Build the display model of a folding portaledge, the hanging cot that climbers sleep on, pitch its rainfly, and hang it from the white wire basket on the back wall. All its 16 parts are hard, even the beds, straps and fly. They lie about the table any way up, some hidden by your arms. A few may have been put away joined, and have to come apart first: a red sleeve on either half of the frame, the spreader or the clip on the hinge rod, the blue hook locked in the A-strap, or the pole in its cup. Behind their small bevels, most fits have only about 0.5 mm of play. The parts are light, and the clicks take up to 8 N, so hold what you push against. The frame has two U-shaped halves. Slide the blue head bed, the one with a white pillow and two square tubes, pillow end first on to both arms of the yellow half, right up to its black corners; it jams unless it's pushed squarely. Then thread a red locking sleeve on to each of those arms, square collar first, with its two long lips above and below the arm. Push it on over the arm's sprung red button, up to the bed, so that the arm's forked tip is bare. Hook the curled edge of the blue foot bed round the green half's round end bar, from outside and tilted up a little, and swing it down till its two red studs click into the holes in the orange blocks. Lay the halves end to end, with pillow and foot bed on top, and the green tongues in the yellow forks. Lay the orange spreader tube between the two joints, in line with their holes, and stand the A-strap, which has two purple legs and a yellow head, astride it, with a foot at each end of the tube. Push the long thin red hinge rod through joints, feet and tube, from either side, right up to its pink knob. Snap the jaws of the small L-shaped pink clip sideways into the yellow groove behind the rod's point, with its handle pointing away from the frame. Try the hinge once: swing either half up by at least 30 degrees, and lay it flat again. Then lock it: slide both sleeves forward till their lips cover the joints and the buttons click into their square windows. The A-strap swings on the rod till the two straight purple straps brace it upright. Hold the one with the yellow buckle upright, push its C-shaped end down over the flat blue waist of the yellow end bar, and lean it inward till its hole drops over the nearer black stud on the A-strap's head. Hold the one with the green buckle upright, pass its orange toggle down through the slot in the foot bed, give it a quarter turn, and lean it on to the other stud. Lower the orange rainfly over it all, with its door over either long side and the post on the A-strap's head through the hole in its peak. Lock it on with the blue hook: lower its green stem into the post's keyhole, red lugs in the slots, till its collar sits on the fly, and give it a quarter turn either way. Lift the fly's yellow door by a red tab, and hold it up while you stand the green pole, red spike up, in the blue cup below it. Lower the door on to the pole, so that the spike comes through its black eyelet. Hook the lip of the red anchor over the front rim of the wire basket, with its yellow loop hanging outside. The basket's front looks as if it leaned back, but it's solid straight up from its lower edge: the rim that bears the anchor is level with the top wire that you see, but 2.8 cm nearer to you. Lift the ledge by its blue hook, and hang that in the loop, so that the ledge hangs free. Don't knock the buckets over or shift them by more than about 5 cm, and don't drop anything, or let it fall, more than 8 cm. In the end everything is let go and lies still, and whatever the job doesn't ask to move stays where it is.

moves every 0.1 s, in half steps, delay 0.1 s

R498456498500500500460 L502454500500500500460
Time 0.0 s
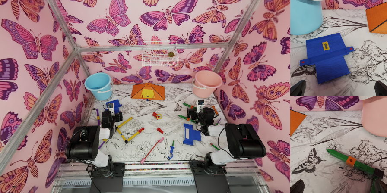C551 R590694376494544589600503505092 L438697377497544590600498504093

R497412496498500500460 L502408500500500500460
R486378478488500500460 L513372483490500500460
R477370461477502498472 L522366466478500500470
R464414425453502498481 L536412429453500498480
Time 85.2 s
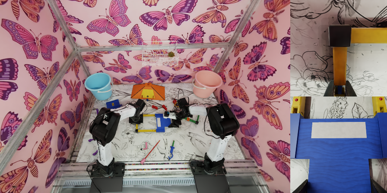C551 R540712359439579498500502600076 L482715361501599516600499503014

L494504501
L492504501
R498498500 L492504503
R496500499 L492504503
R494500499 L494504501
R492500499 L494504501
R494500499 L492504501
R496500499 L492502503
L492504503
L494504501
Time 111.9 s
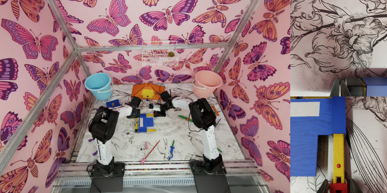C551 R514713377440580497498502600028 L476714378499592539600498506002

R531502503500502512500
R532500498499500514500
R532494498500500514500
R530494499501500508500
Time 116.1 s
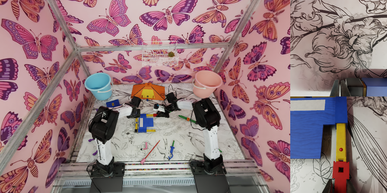C551 R519713375430571496498503600017 L476714378499592539600498506002

R455502508 L519502495499508492500
R455504508502500502500 L516500497499506494500
R455506510 L512500498501504496500
R451508509 L510500498501504496500
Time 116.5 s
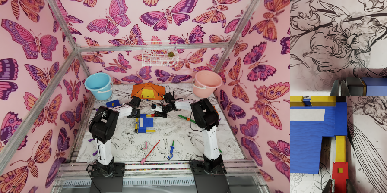C551 R515712375431572497499503600017 L476714378501592539600497505002

R446510508 L510500500501504496500
R450518505 L510500500501504494500
R452526505 L510500500501504494500
R454530504 L510500498
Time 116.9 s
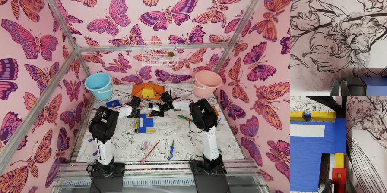C551 R508709376429571498498501600017 L477714378501592539600497504002

R466532504 L508500499
R472534501
R478534504 L499502496
R488534510 L493502495499498504500
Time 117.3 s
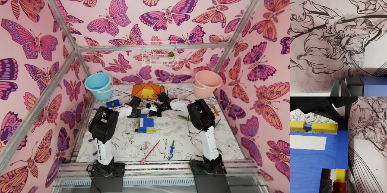C551 R504708375429570497497501600017 L478714378504592539600494503002

R496532513 L487500496
R500534512 L487500498499496506500
R506532513 L482500499499496506500
R510534512 L476498502499494508500
R508534511 L478498502499494508500
R508534509 L482498499499496508500
R508534509 L482498499499496508500
R508534509 L482500499499496508500
R508532509 L482498499499496508500
R508534509 L482498499499496508500
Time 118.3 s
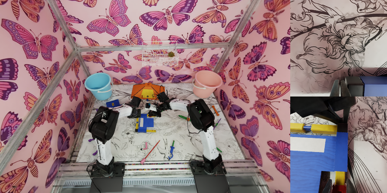C551 R503708375428570497497501600017 L478714378504592539600494503002

R508532509 L484498499501496508500
R507532507497504494500 L488498500501496506500
R509530503499504494500 L492498501
R509530503499504492500 L496498501
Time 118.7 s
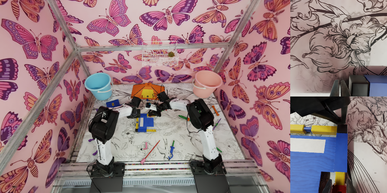C551 R503708376427568496496502600017 L476715378500592539600498504002

R508530501499504492500
R510530500499504492500
R510530500499504492500
R510530498497504492500
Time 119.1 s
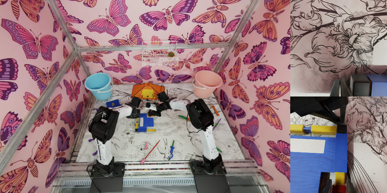C551 R503708376426568497496501600017 L476715378499592539600499504002

R510530498496504491500
R510530498496504491500
R508512497497504492510
R506496497497502494510
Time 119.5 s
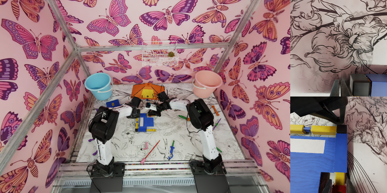C551 R503708377426567497496501600019 L476715378499592539600499504002

R504480497497502496506
R495456495498498502500
R489438498501498506500
R486424500504496509500
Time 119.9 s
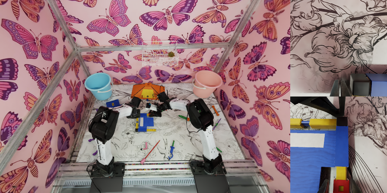C551 R504710376429571496498503600027 L476715378499592539600499504002

R486430500504496509500
R486434500506496511500
R486436499506496511500
R487438498506496511500
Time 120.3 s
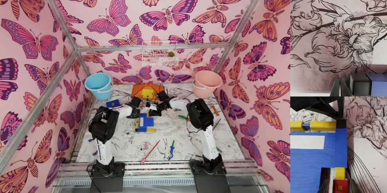C551 R504709377430571496498504600027 L476715378499592539600499504002

R487438498506496511500
R486438499506496511500
R486442500506496511500
R488456500506496509500
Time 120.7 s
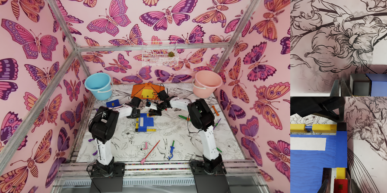C551 R504705377429570496497503600027 L476715378499592539600499504002

R491478497501498506500
R497500494
R499508494
R499510496
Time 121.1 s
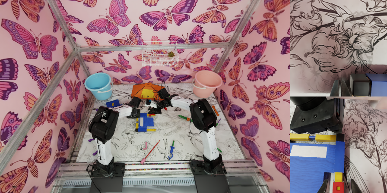C551 R503700377426567497496500600027 L476715378499592539600499504002

R502510498
R502510498
R502510500
R502510498
R502510498
R502510498
R502510498
R502510500
R502508500
R502508498
R502508498
R502508498
R500506500
R500504500
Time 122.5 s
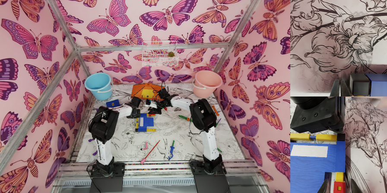C551 R503700377426567497496501600027 L476715378500592539600498504002

R500504502
R520508500500502498500
R541512501499504496500
R559514498501504496500
R566502506504506497500
R561486509508504499500
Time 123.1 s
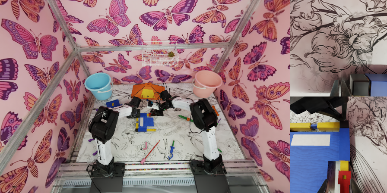C551 R509706375428570495499507600027 L476715378500592539600498504002

R549468512513502502500
R540464509514500500500
R525464506512498500500
R519466505512498500500
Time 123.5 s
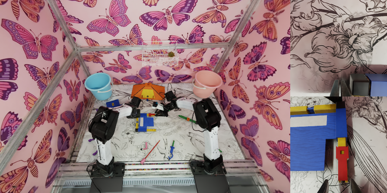C551 R517708376429570497502507600027 L476715378500592539600498504002

R519470503510498500500
R523470502510498500500
R523470506510500500500
R523468506510500500500
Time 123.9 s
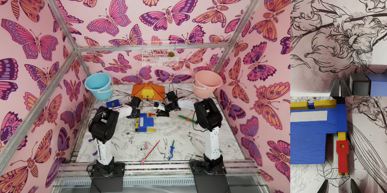C551 R520708375429571497502506600027 L476715378500592539600498504002

R521468504508500501500
R519468505510500500500
R513468504508498501500
R509468503508498501500
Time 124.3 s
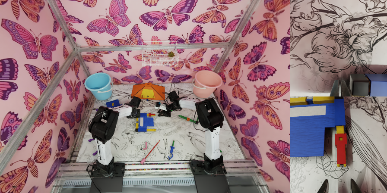C551 R523709376430571498503506600027 L476715378500592539600498504002

R503466506508498501500
R503466506510498500500
R503466506510498500500
R503466508510498500500
